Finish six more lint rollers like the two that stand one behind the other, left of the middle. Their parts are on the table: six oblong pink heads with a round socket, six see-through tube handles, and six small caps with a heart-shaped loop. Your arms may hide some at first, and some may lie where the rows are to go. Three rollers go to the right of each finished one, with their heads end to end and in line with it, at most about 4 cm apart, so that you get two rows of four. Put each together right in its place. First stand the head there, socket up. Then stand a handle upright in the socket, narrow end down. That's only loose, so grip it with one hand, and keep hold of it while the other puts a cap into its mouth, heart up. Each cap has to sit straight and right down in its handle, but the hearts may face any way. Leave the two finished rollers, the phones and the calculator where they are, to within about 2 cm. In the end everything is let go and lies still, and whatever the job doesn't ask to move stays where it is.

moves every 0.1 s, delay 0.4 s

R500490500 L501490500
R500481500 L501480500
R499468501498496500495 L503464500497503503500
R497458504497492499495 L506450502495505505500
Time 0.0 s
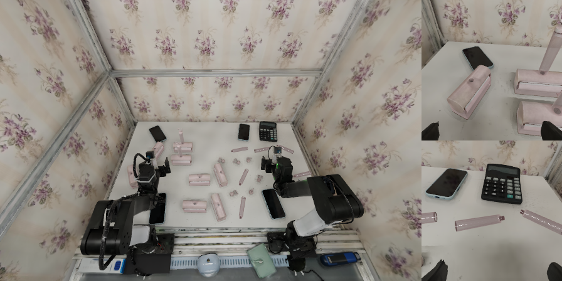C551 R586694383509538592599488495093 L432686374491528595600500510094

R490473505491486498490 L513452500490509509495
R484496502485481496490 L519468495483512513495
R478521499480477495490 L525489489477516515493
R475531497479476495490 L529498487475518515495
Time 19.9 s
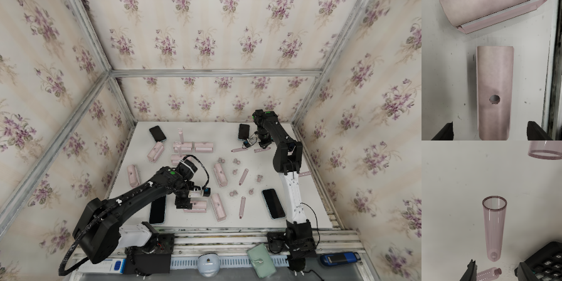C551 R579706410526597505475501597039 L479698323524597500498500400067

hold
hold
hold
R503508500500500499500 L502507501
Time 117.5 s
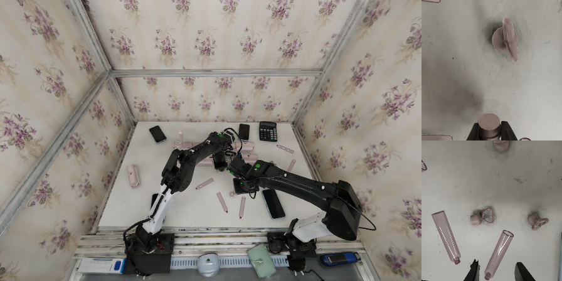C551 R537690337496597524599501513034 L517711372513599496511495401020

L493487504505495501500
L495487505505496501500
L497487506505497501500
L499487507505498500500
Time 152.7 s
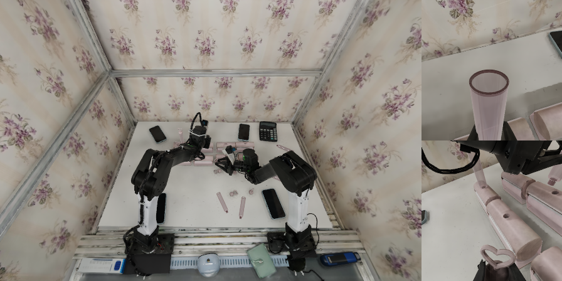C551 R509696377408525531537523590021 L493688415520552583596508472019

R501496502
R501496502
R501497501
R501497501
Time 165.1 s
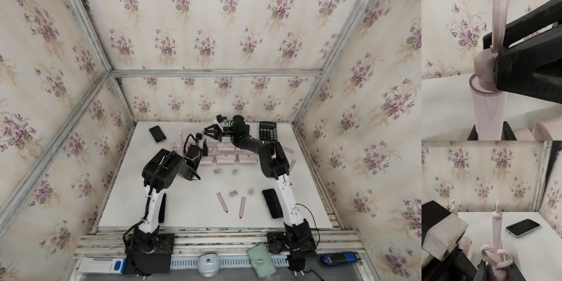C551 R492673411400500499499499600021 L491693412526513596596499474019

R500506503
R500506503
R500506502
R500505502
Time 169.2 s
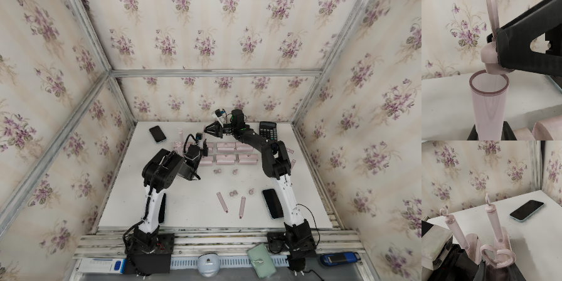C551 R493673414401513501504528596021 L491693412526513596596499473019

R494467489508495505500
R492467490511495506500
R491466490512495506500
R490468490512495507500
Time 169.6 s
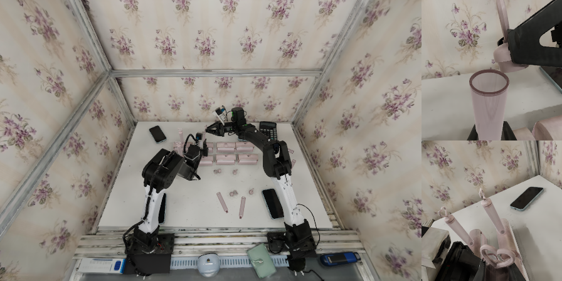C551 R495674415402519501509541591021 L491693412526513596596499473019

R489470489512495507500
R488473489511495506500
R488473488510495506500
R488473487509495505500
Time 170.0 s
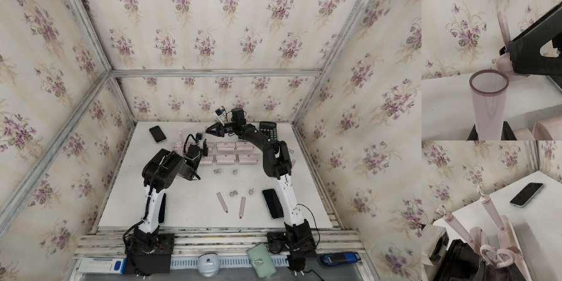C551 R495675415402520501509542590021 L491693412526513596596499473019

R488471487509494506500
R488464488511493507500
R488462488511493507500
R488462488511493507500
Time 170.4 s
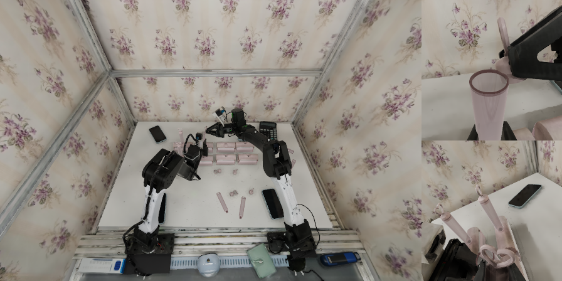C551 R495677415402520502510541591021 L491693412526513596596499474019

R488463488511493507500
R489463489511494507500
R490465489510494506500
R491468489509494506500
R493471489507495504500 L502500500
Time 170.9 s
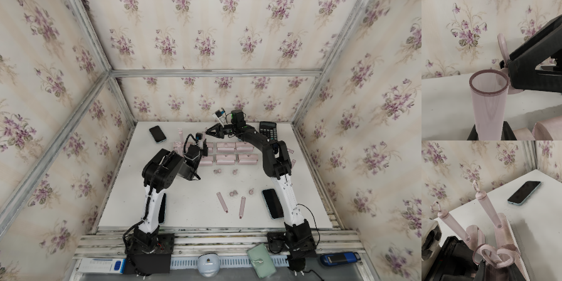C551 R495678415402521502511541590021 L491693412526513596597499474019

R494474490505495504500 L502500500
R497482494503497502500 L504500500
R505495506 L504500499
R516509519499507498500 L504500500
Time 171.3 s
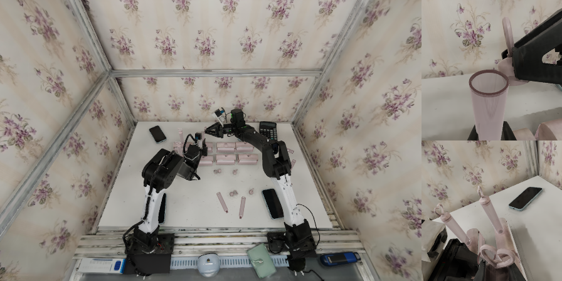C551 R494675414402518501508537593021 L490693413524512596597498476019

R514511516498506498500 L504500500
R512512514497506498500 L503500500
R509512512497505498500 L503500500
R504511508498504498500 L503500500
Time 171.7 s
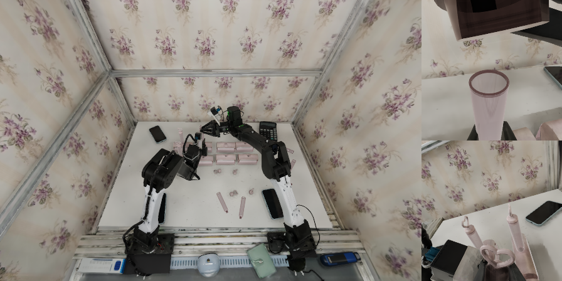C551 R488666408401513493497532595021 L490693413524512596597499476019

R500511505498503498500 L502500500
R498511502498502498500
R498510501498501498500
R499510500
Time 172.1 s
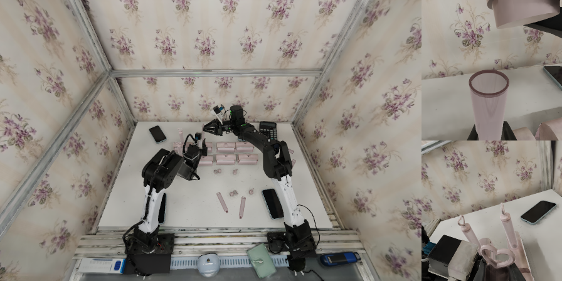C551 R491666410401513495500532595021 L490693413525513596597499475019

R499509500
R500508500
R500507500
R500506500
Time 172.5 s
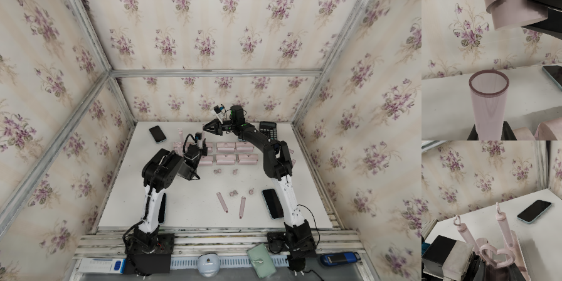C551 R492667411401514498502532595021 L490693413525513596597499475019

R499506500
R499505500
R500503500
R500501500
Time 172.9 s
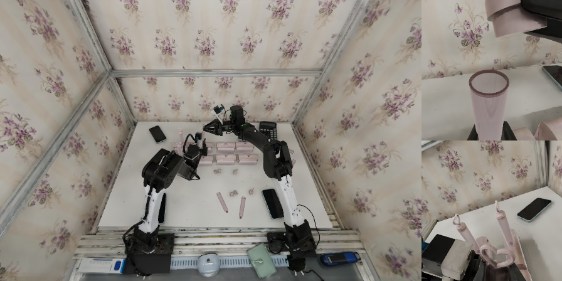C551 R492667411401515498503533594021 L490693413525513596597499475019

hold
R500498500
R500498500
R500498500
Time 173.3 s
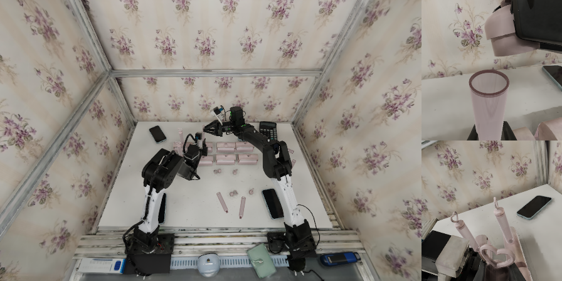C551 R492669412401515498503534594021 L490693413525513596597499475019

R499498500
R500498500
R500498500
R500498500
R500498500
R497501500
R494505500500500500500
R495507501
R496509502
R496508501
R496507501
R496505500
R496506500
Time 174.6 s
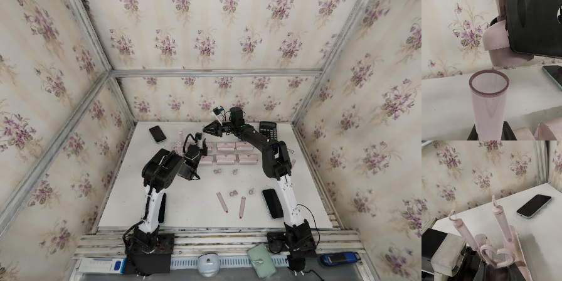C551 R491671412401516498503534594021 L490693413525513596597499474019

R497507499
R497508499
R497507499
R497508498
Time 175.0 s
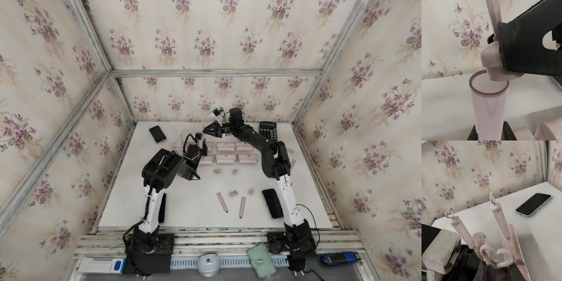C551 R491672412401515498503534594021 L490693413525513596597499474019

R497508498
R497508499
R497507499500501501500
R497507500
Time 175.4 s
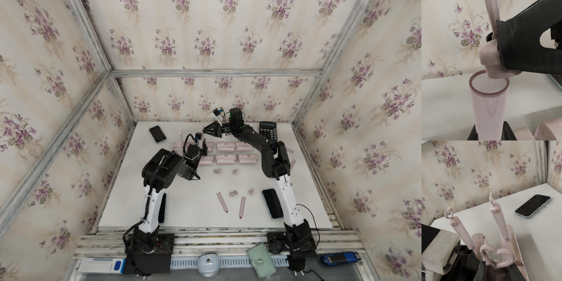C551 R491672413401515498503533594021 L490693413525513596597499474019

R497506501
R498505502499501500500
R499505504
R499504505500501500500
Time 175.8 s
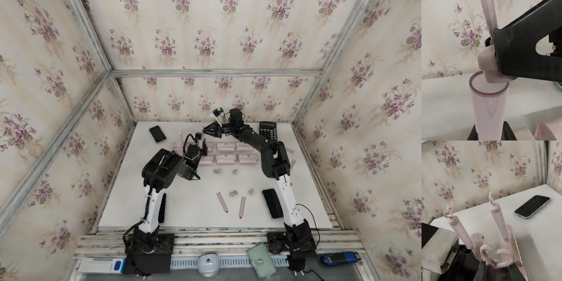C551 R491673413401514498502531595021 L490693413525513596597499474019

R499504505501501500500
R499504506
R500504505500501500500
R500503504
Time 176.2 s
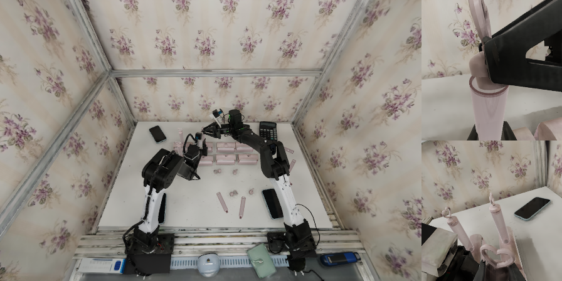C551 R490673413401513498502529596021 L490693413525513596597499475019

R501502504503501501500
R501502504506501503500
R502502503511501505500
R502503502514502506500
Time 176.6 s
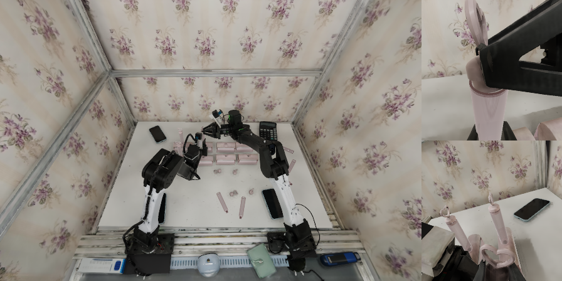C551 R489674413401512498502528596021 L490693413525513596597499475019

R502502502515502506500
R503502501515502506500
R503501501514502506500
R502501501514501506500
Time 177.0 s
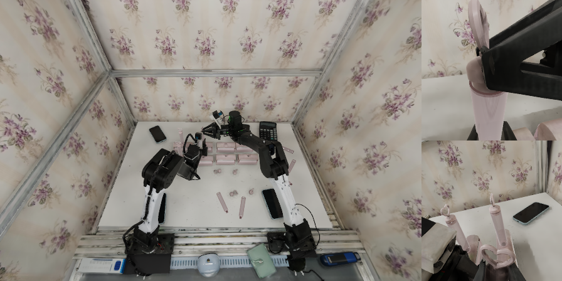C551 R489674413400509498500521598021 L490693413525513596597498475019

R502502502510501504500
R502502502506501502500
R502503502
R502503502
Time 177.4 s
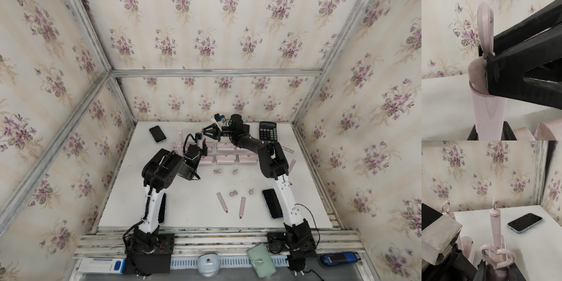C551 R490674412400503500500506600021 L490693413525513596597499475019

R502503502
R501503502
R501503502
R501503502
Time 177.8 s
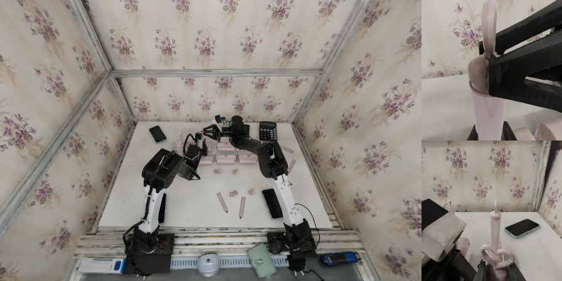C551 R490674412400500500500499600021 L490693413525513596597499475019

R501503502
R501503502
R501503502
R501503502
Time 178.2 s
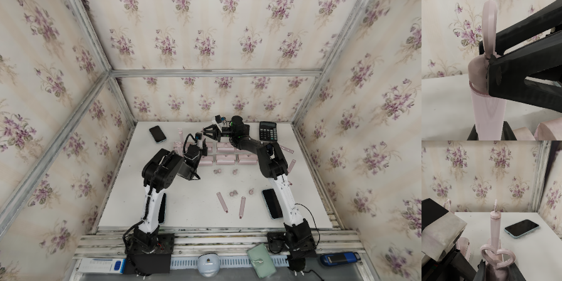C551 R490674412400500500500499600021 L490693413525513596597499475019

R501503502
R501503502
R501503501
R500503501
R500503501
R500503501
R500502501
R500503501
R500502501
R500502501
R500502501
R500502501
R500502501
R500502501
R500502501
R500502501
R500502501
R500502501
hold
L500500500500500500530
L500500500500500500530
L500494501503499499519
R500502499 L499479505508498497500
R500502498 L499479505508498497500
